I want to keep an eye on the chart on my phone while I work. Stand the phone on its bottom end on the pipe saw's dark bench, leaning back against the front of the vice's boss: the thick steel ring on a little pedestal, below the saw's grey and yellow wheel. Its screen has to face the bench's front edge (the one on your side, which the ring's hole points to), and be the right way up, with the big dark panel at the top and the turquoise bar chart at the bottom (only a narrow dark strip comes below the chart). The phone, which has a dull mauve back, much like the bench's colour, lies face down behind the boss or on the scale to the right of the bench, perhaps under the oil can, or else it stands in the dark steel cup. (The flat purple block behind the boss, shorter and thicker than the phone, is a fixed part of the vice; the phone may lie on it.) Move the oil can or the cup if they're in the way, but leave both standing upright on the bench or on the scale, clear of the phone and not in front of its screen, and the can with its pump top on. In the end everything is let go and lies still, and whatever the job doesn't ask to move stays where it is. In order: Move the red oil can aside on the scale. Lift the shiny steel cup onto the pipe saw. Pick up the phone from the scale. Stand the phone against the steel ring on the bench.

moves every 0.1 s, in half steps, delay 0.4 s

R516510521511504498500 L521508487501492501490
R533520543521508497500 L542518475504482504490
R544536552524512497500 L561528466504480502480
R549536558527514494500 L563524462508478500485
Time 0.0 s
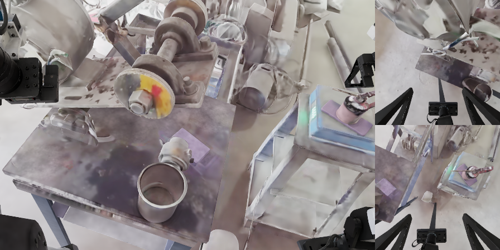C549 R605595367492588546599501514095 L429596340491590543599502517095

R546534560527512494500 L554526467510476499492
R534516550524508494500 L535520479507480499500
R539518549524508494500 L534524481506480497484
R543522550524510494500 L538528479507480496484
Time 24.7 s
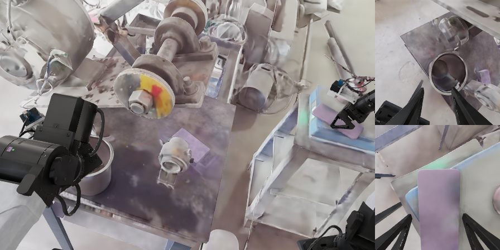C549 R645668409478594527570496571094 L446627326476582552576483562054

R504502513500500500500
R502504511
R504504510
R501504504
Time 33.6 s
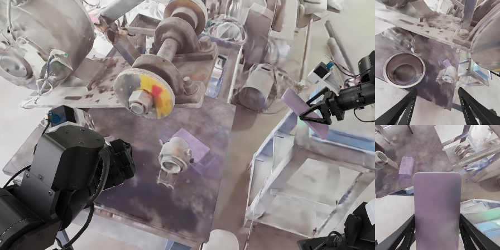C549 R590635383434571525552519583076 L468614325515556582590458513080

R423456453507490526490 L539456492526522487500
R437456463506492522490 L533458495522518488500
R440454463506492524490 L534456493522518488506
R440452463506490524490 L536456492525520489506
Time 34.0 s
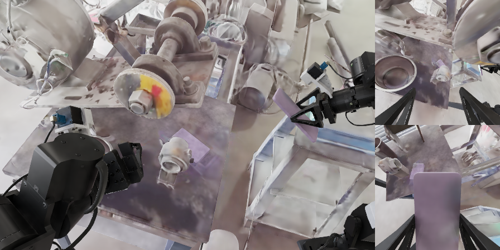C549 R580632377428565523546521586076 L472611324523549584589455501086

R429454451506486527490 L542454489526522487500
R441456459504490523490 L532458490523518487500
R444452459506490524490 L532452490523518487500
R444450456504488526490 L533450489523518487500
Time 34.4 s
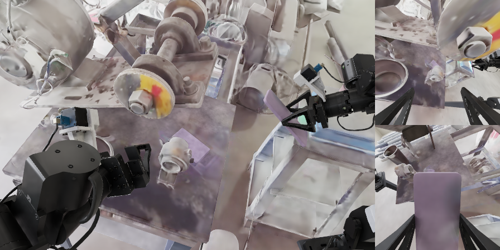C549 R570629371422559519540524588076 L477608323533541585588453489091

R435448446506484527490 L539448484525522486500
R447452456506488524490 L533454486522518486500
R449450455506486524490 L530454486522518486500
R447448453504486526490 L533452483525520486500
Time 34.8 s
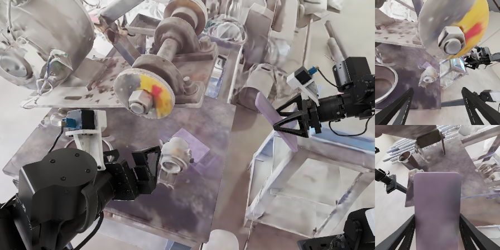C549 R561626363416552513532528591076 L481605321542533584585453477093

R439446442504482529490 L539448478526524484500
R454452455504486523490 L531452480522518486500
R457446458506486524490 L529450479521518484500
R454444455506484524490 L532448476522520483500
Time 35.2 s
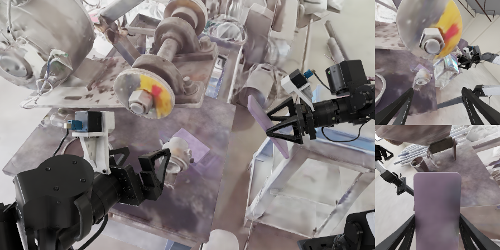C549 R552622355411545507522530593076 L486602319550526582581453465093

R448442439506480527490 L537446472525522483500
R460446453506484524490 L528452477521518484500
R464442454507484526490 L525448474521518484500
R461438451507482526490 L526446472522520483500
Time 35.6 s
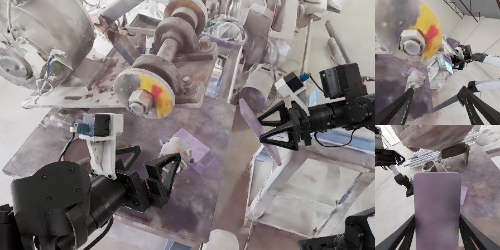C549 R543618346407537498511533594076 L492598316560517578575454452093

R454436437507478529490 L533446465524524481500
R466442453509484525490 L527452470519520483500
R470438455507486526490 L526450466521522484500
R467436452507484526490 L525446462522524483500
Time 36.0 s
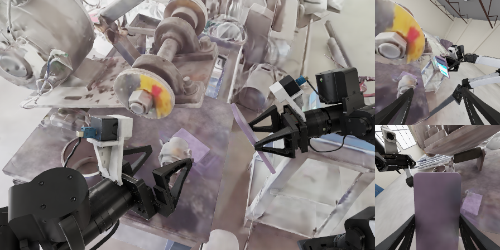C549 R538614338405530489500534594076 L496595313566510574570456443093

R461432436507480529490 L531444453524528481500
R461426430507478532490 L531444448526530482500
R464422433507480534490 L531442445528532480500
R468422440507484534490 L527442446528530480500
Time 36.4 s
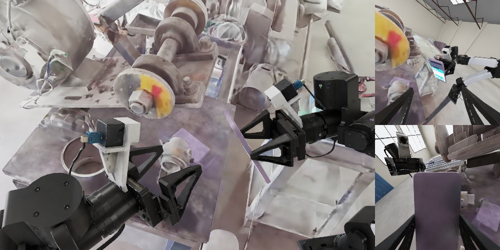C549 R532609329405522479487535593076 L500592309573503568563460434093

R477432462507492532490 L519450459522524480500
R483438469507494529490 L513458470518520481500
R486444475507496526490 L510468478515514484500
R487450474507496523490 L508472479514514485500
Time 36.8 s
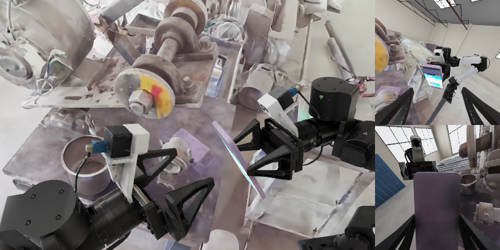C549 R525604316407512464470536589076 L505588304581494559553465423093

R488456478507498520490 L505472482512510486500
R491462487506500519490 L502472485512510486500
R492466491506502519490 L501474486509508486500
R492468494505504517490 L502476487508510488500
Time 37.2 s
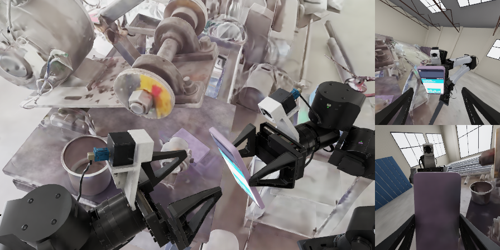C549 R522598309410504456459534585076 L507586301584487553547469417093

R492470494506504516490 L501476486508510488500
R492468494506504516490 L501476486508510488500
R492468494508504517490 L502480487508508490500
R493470501506506516490 L500486492505504493500
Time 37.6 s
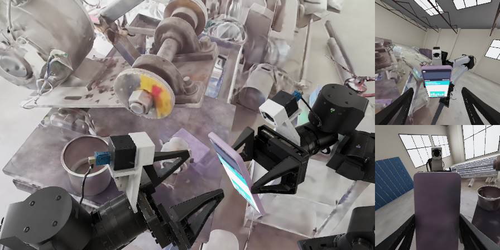C549 R521596304413501451454532583076 L508586300584484551545471416093

R494472505506508516490 L499492496503502494500
R495474512505510514490
R497476511505510514490
R497476511505510512490
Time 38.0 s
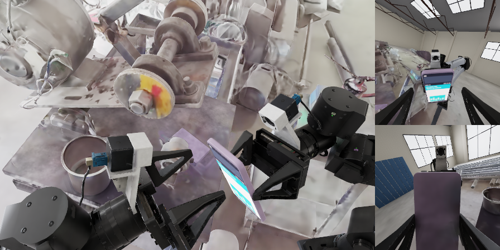C549 R521595301415499447450531581076 L509584299585478548541472413093

R497478511505510512490
R497478511505510512490
R498480507504508510490
R500486503504504507490
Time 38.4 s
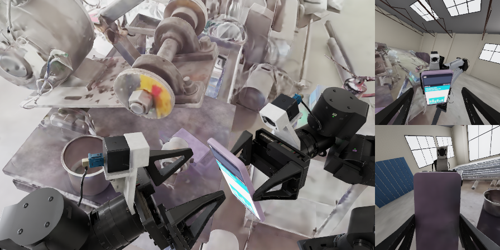C549 R521594301415498447449531581076 L508583298585476547540472413093

R503492500
R503496497
hold
hold
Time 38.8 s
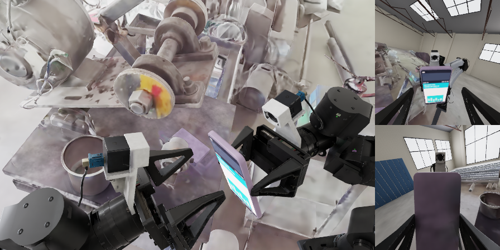C549 R520593303413496451451527583076 L508583298585476547540472413093

hold
hold
L517498509498498507500
L533494519495496512500
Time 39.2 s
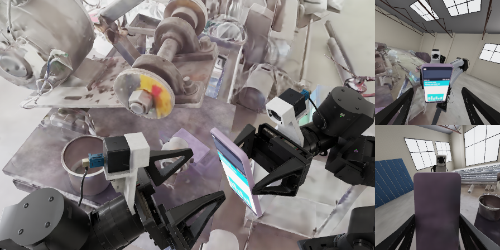C549 R520591303413495451451526583076 L508583298585476547540472413093

L532492517495496512500
L532484517495496510500
L523478514496496504500
L523476517496496504500
L522478518496494504500
L512480513
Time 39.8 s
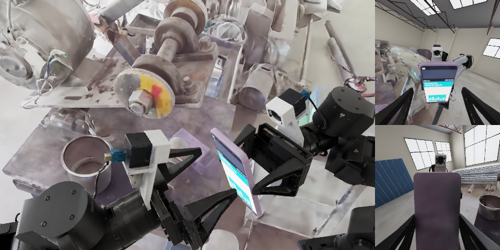C549 R520591302413495451451526583076 L513585300586483549544474414093

L509478510
L509478513497496500500
L513476515
L513476515497496500500
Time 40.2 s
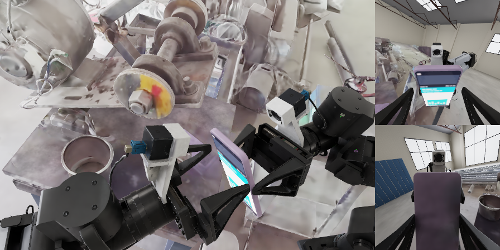C549 R520591302413495451451526583076 L517585302586488550546475415093

L512480513
L507478507
L503476506
L501474504
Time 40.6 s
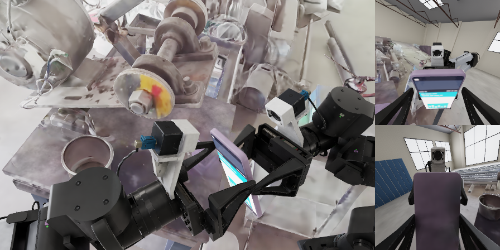C549 R520592302413495451451526583076 L519584303586491551548476416093

L500474503497498494500
L500476503
L500480503
L500492503
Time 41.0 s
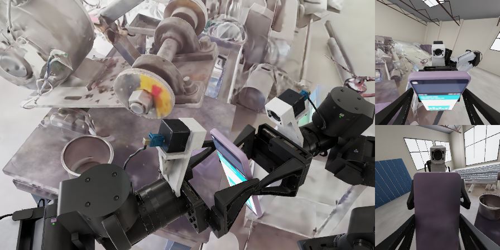C549 R520592302413495451451526583076 L520585304585492552549476416093

hold
hold
hold
hold
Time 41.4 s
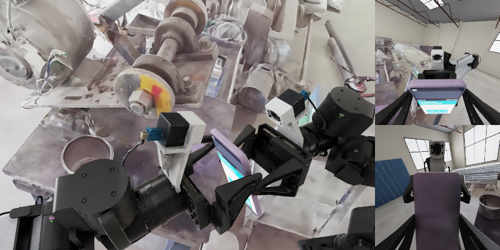C549 R520592302413495451451526583076 L520581304585490552548475416093

L500500500501500501468
L500500500501500501468
L500502500501500501483
L500500500501500501486
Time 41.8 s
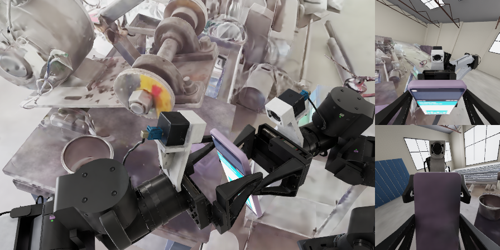C549 R520592302413495451451526583076 L520582305585491552548474416093

L500502500501500501486
L500500500500500500486
R499500501499500499520
R499500501500500500520
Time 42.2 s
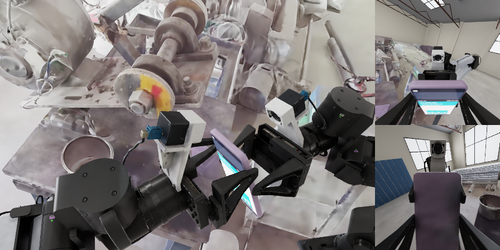C549 R520592302413495451451526583076 L520582305585491552549474416076

R499500501500500500516
L497486500503500494490
L496478498503500492490
L496478498503500492490
R523496511503510503500 L496478498503500492490
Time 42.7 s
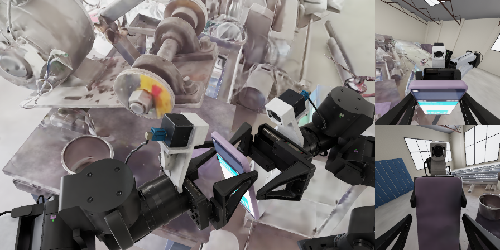C549 R520592302413495451451526583094 L521584305585494552550475417076

R547490522507520510500 L496480498503500492490
R565500536507528510500 L488500508503488503490
R564516547507534507500 L482524522502476517490
R536524537500524500500 L475552538500466527490
R514524522497512497500 L472574550497462532490
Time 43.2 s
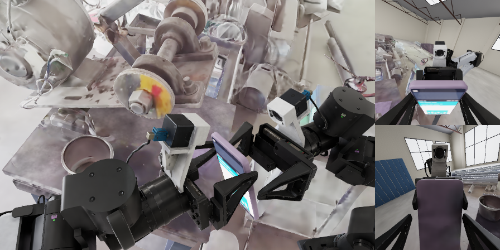C549 R521591302413494451452524584094 L521584305585494553550475417076

R499520511495504494500 L474566543497468527490
R498520510495504494500 L475578544496470528490
R498518507495504494500 L473596548494468532490
R500518508495504494500 L476598545493472534490
